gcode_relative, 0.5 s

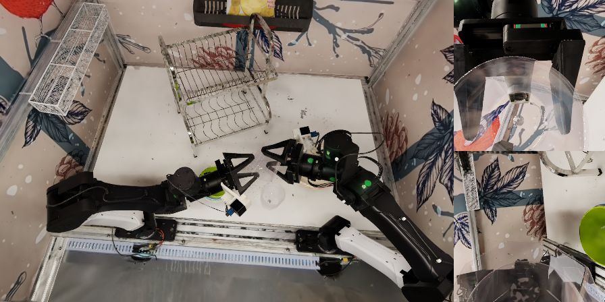R 159 -69 293, 29 90 -32, -10 -30 -95, 72. L 136 -24 275, 39 -90 19, -11 -25 -96, 90. Camera -176 32 951, 47 2 -88, 7 -100 1

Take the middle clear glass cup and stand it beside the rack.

T1 G91 G1 X0.0 Y0.0 Z0.0 A0.0 B0.0 C0.0 S31.6
T2 G91 G1 X-3.5 Y-14.7 Z5.0 A0.0 B0.0 C0.0 S90.4
